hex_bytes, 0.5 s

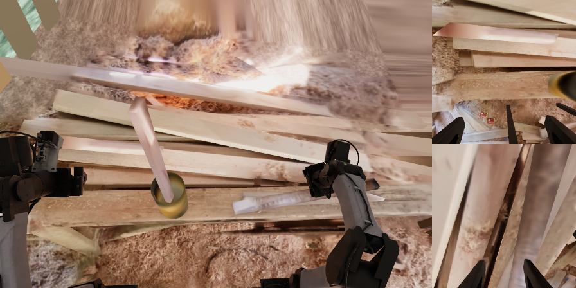R 379 876 340, 2 96 27, 28 25 -93, 45. L -346 665 257, -1 87 49, 100 0 2, 92. Camera 979, 5 88 48, 100 -6 0

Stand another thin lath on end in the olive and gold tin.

84D84281E7977F9884858800800800800800800000
